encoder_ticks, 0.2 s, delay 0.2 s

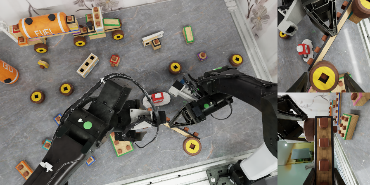R joints 7 110 56 -81 -79 -49, 206 -113 136, -26 96 -14, 8 -12 -99, 31. L joints -44 96 80 -49 26 53, 233 -19 172, -3 -57 -82, -98 18 -8, 65. Camera 162 7 759, 26 -6 -96, -22 -98 0
2127,3304,2686,1122,1150,1490,31,1542,3140,2954,1486,2346,2648,65

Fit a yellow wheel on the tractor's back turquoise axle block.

2126,3300,2684,1121,1145,1493,0,1569,3123,2989,1424,2355,2674,65
